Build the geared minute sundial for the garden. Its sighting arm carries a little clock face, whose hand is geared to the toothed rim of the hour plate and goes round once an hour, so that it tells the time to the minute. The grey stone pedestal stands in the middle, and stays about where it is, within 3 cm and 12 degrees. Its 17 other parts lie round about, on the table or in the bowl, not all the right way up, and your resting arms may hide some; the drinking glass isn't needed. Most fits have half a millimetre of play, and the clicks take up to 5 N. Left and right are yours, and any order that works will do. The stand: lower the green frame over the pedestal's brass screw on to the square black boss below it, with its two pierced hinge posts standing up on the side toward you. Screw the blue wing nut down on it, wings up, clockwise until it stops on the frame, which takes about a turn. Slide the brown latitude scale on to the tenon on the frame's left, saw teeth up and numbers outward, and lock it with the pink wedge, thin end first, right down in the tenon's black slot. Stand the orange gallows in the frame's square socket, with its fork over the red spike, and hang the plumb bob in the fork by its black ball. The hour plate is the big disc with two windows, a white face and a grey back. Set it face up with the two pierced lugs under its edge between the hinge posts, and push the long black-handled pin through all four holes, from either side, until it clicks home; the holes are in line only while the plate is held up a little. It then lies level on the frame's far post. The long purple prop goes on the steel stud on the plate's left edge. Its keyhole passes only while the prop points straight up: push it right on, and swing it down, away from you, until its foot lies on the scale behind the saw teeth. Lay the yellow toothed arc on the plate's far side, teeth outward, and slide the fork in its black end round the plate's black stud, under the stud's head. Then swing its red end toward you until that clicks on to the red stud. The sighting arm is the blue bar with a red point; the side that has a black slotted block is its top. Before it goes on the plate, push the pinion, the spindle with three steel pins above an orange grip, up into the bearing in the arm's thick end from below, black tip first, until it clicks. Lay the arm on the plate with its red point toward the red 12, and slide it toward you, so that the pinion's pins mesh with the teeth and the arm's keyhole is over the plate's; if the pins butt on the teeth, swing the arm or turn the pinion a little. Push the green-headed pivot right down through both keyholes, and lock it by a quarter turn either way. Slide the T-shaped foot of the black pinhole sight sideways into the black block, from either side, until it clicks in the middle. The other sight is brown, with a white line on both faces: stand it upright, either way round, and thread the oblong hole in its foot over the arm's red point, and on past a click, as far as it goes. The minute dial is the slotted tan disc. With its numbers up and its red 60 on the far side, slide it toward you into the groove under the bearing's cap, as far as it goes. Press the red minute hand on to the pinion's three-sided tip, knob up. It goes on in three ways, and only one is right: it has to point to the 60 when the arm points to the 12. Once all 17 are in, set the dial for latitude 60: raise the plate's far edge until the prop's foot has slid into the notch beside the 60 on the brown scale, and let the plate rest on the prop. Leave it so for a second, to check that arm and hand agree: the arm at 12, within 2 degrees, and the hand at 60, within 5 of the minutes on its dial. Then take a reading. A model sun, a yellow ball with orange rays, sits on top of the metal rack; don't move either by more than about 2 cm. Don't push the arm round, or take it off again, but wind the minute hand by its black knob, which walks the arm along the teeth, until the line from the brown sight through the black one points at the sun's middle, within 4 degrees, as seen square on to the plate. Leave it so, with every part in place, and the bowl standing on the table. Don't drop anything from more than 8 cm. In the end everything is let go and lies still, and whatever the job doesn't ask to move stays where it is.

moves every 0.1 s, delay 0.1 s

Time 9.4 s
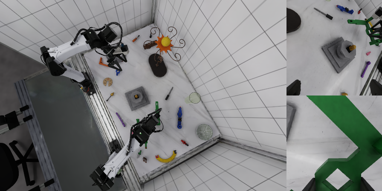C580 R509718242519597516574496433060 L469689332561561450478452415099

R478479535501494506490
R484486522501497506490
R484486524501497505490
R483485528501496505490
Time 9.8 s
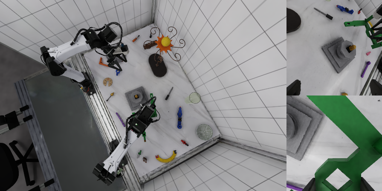C580 R504713251516597516579497439060 L469689332561561450478452415099

R481481537502494505490
R479481542503492504490
R479482540502492505490
R479484538502492505490
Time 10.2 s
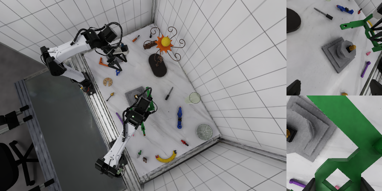C580 R500708263514597518585497447060 L469689332561561450478452415099

R479488539502492505490
R477491540503492506490
R477493540503492506490
R481494532503494506490
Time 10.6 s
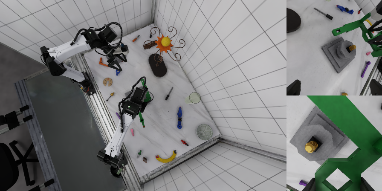C580 R495705276513597521590497456060 L469689332561561450478452415099

R484500527504496505490
R487503523504497505490
R489505524505498504490
R491504527506498504490
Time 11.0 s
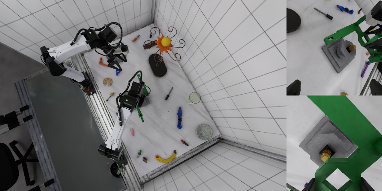C580 R491706282511597521592498460060 L469689332561561450478452415099

R493501524507499503490
R495501517506500503490
R495501511505501503490
R495504507504501504490
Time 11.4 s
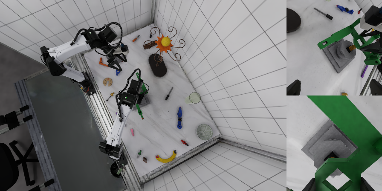C580 R491708286511597523592498462060 L469689332561561450478452415099

R493507505502501504490
R493506503502501504490
R493504504502501504490
R494503504503501503490
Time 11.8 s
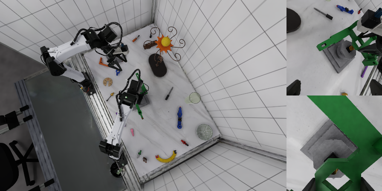C580 R490711285510597521593498462060 L469689332561561450478452415099

R495500504503501503490
R495498505503501503490
R496495505504501503490
R496494506504502503490
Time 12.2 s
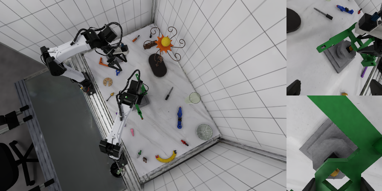C580 R489712285510597520593498462060 L469689332561561450478452415099

R496495505504502503490
R497495505504501503490
R496495505504501503490
R496495505504501503490
R496495505504501503490
R496495505504501503490
R496495505504501503490
R496495504504501503490
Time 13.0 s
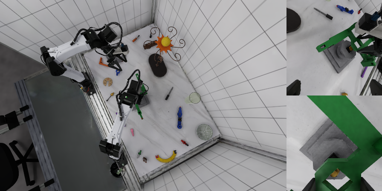C580 R490712285510597521592498461060 L469689332561561450478452415099

R497495503503501503490
R497496502
R498496501
R499496501
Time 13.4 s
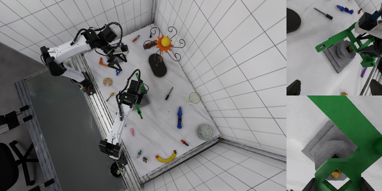C580 R489712286509597522592500461060 L469689332561561450478452415099

R499496501
R499496501
R499496501
R499495501
R499496501
R500496500
R500496500
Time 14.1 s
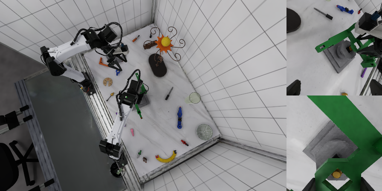C580 R489712286508597522592501461060 L469689332561561450478452415099

R500496500
R500496500
R501501502502500499490
R501506505503500499490
R501509504
R500509503
R500506502
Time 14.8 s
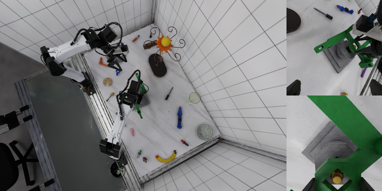C580 R489716287508597523592501461060 L469689332561561450478452415099

R500504501
R500502501
R500501501
R500501501
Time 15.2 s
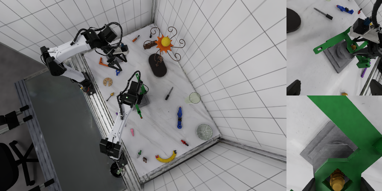C580 R489718287509597524592501461060 L469689332561561450478452415099

R500502501
R500503500
R500503500
R499503500
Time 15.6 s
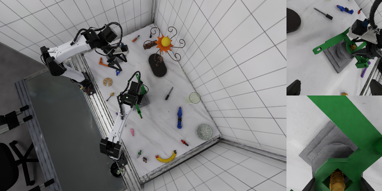C580 R489720287509597524592502461060 L469689332561561450478452415099

R499502500500500500490
R499501500
R500499500
hold
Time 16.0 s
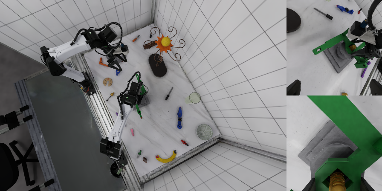C580 R489720287509597524592502460060 L469689332561561450478452415099

hold
R500500500501500499490
R500500501
R499501500
R499501500
R499502500
R499502500
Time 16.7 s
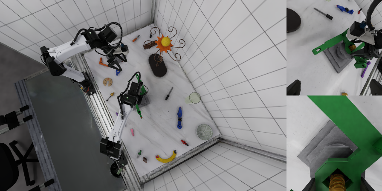C580 R489721287509597524592502460060 L469689332561561450478452415099

R499502500
R499503500
R499503501
R500503501
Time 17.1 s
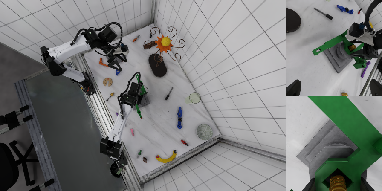C580 R488723286508597524592502460060 L469689332561561450478452415099

R499503501
R499503501
R499504499500500500490
R498506497499500500490
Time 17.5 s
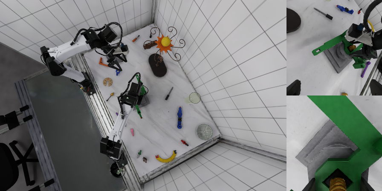C580 R488723286508597524592502460060 L469689332561561450478452415099

R498508495497500500490
R498508495
R497511493496500501490
R496513492495500501490
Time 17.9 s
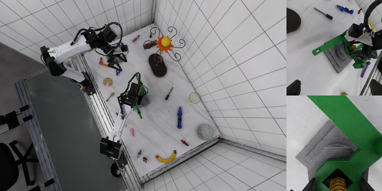C580 R488723286509597525592502460060 L469689332561561450478452415099

R496516490494500502490
R495518488492500502490
R500500500500500500490
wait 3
R500501500500500500514
R500501500500500500510
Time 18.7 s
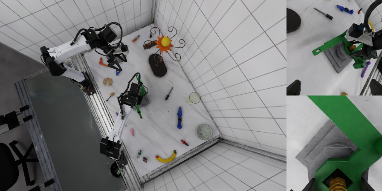C580 R488723286509597525592502460061 L469689332561561450478452415099

R500501500500500500509
hold
R500501498
R500501498
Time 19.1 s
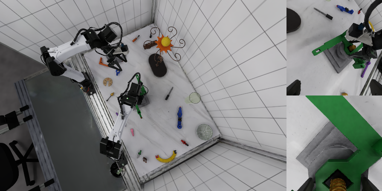C580 R489723287509596525592502460070 L469689332561561450478452415099

R500501498
R497487495499499501500 L497506505502492504460
R494473492499498502500 L495513510504485507460
R500463485507493503500 L490520513505478511479
R508460479514489503500 L486522514506475512500
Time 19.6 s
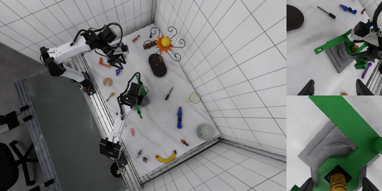C580 R488718287508596528592504462070 L467692333561565456488452413059

R513467468518486503500 L486521515507473513500
R518476467519485503500 L487521516507473513500
R511489480515486502500 L491517515506478510500
R508492483515484502500 L490518515505478509500
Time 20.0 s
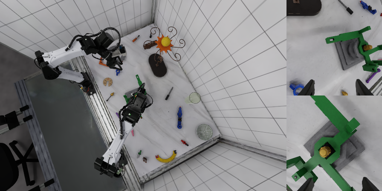C580 R495706274503589545594513469070 L463697334560574472512456411059

R508493481516484502500 L489518515505478509500
R507493477516484502500 L488517513505479509500
R511488474518485501500 L488516513506478509500
R509486475520484501500 L487518514506477509500
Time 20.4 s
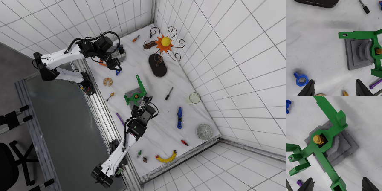C580 R499703265497581558596518479070 L460702336557581483531461413059

R506490478518484502500 L487517513505479509500
R505491475518485503500 L486517515506478509500
R503491473518484504500 L486518515506477509500
R499493475516485505500 L486517513506479508500
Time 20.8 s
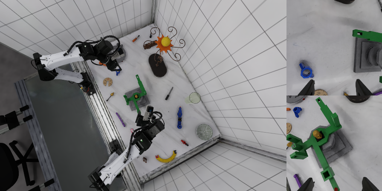C580 R506700255491570571597522490070 L457707337550586495548467419059

R503492475516487505500 L485518513506479509500
R506492476516487505500 L484520513506478510500
R507493480515489505500 L483519512505480510500
R514497478513491504500 L481522512506478512500
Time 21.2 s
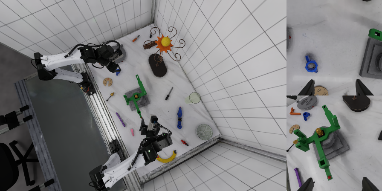C580 R512696246487560579597523499070 L454712338543590504563474427059

R515500478511493503500 L480525513506476513500
R508500485509494503500 L478529512506475515500
R500501493506495503500 L476531514507473516500
R493500501505494504500 L477529514508473515500
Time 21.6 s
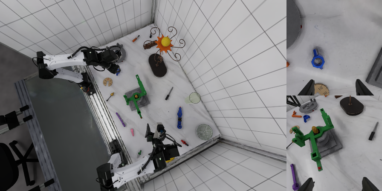C580 R518696239486554583598521502070 L451718339530594513578483439059

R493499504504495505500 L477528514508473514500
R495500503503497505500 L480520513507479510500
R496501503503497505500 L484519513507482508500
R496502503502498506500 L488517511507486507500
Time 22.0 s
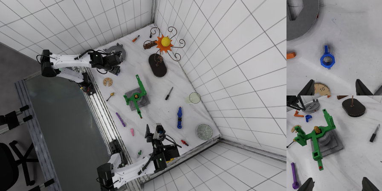C580 R517696239485554583598520505070 L448724340519596520589492454059

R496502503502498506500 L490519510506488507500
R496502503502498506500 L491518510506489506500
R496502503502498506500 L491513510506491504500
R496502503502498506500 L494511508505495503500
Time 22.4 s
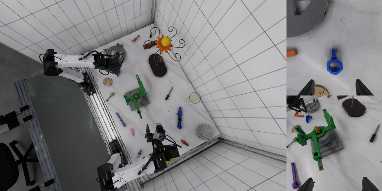C580 R517696239485554583598520505070 L447728340513597522592497462059

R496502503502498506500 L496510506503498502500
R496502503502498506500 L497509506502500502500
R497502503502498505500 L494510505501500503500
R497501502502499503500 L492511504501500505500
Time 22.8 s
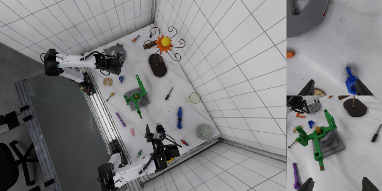C580 R516697240482552583597523506070 L449729340514597522592495462059

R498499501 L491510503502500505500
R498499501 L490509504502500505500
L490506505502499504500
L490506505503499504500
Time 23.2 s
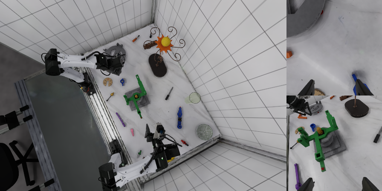C580 R516696240481551584597524507070 L449730340513597521592496461059

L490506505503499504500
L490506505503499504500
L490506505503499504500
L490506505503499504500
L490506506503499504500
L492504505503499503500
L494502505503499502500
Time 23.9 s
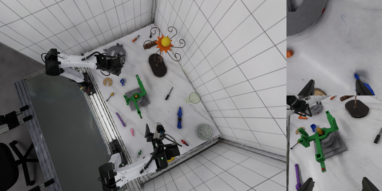C580 R516696240481551584597525507070 L448732340511597521592498461059

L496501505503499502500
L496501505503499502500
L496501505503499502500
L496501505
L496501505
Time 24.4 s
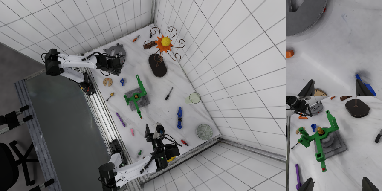C580 R516697240481551584597525507070 L447732340511597522592498461059

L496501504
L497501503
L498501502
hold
